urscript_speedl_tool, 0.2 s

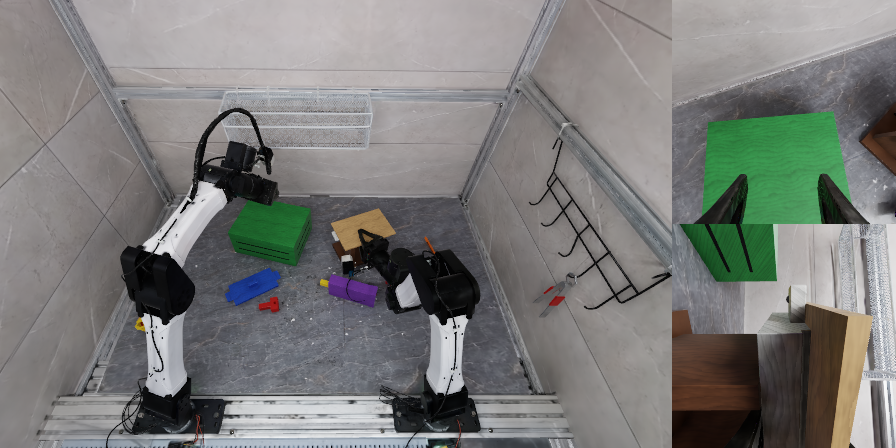R 88 758 598, -53 -1 85, 0 -100 -1, 29. L -193 642 669, 24 75 62, 93 0 -35, 50. Camera 877, 1 76 65, 100 -1 0

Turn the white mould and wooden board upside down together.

speedl(in_tool([0.001, 0.000, 0.004, 0.00, 0.00, 0.00]), a=5) # right
rq_move(255) # right
speedl(in_tool([0.000, 0.000, 0.000, 0.00, 0.00, 0.00]), a=5) # left
rq_move(116) # left
